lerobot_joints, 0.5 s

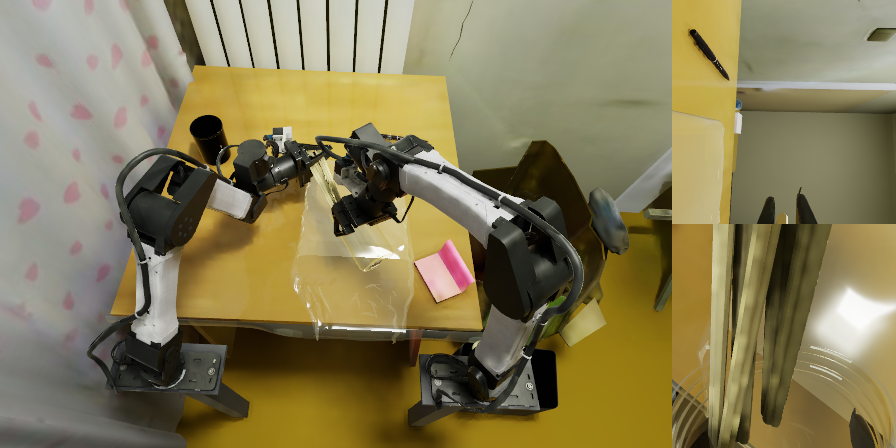R joints 37 103 85 -59 -14 6, 282 -48 120, 3 32 -95, 54 -80 -26, 76. L joints -21 125 61 63 36 -90, 471 19 133, 55 -84 -1, 2 0 100, 10. Camera -147 -31 841, 51 2 -86, 5 -100 0
{"right_j1.pos": 36.7, "right_j2.pos": 103.1, "right_j3.pos": 84.8, "right_j4.pos": -59.3, "right_j5.pos": -13.7, "right_j6.pos": 5.9, "right_grip.pos": 82, "left_j1.pos": -21.4, "left_j2.pos": 125.1, "left_j3.pos": 60.8, "left_j4.pos": 63.0, "left_j5.pos": 35.7, "left_j6.pos": -90.5, "left_grip.pos": 11}

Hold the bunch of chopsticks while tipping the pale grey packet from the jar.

{"right_j1.pos": 37.4, "right_j2.pos": 99.4, "right_j3.pos": 79.7, "right_j4.pos": -59.1, "right_j5.pos": -13.3, "right_j6.pos": 6.7, "right_grip.pos": 63, "left_j1.pos": -21.4, "left_j2.pos": 125.1, "left_j3.pos": 60.8, "left_j4.pos": 63.0, "left_j5.pos": 36.0, "left_j6.pos": -90.6, "left_grip.pos": 0}
